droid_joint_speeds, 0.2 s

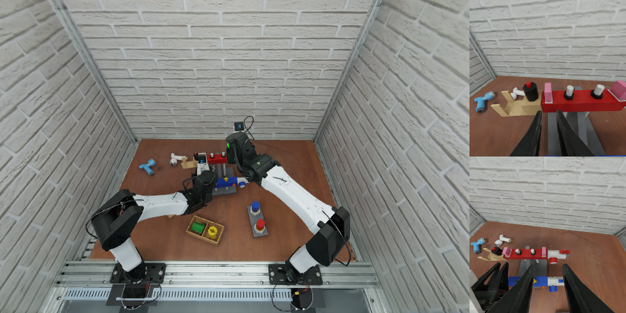R joints 41 88 88 -34 28 17, 387 -81 318, 86 12 -49, 14 -99 0, 40. L joints -48 100 54 27 -55 -13, 396 70 189, 97 15 -18, 14 -99 -4, 19. Camera -140 -73 889, 64 1 -77, 1 -100 0

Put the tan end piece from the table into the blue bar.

[0.00, 0.00, 0.00, 0.00, 0.00, 0.00, 0.55, 0.10, -0.24, -0.01, -2.05, -0.02, -1.77, 0.78]
